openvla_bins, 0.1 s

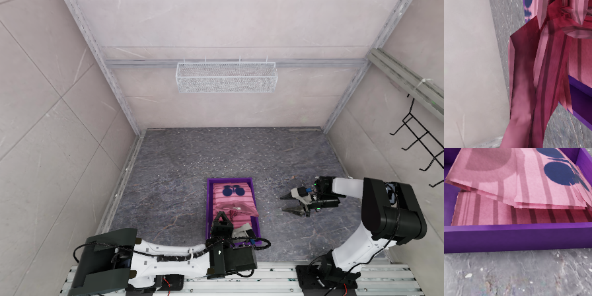R 257 233 744, -94 18 28, 4 -78 63, 47. L -3 243 659, 0 -51 86, -16 85 50, 10. Camera 801, 0 -64 -77

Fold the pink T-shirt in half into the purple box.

128 128 128 128 128 128 131 128 135 130 129 127 128 14
